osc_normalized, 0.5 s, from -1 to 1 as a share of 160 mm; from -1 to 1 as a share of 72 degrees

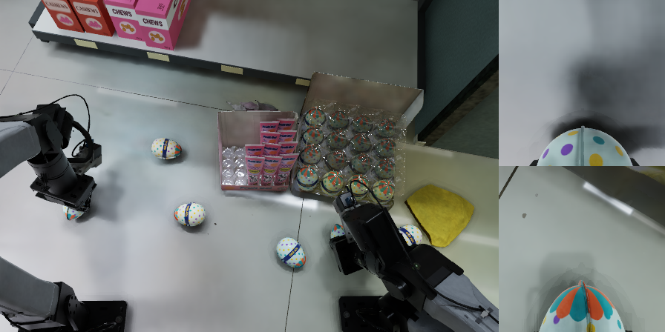R 146 -235 26, 39 13 -91, 33 -94 0, 49. L 234 345 26, -20 7 -98, -34 -94 0, 49. Camera 0 -4 785, 39 -4 -92, -2 -100 3

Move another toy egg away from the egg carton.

[-0.050, 0.021, 0.124, -0.003, 0.010, 0.028, 0.07, 0.015, -0.024, 0.131, 0.001, 0.002, -0.039, 0.06]
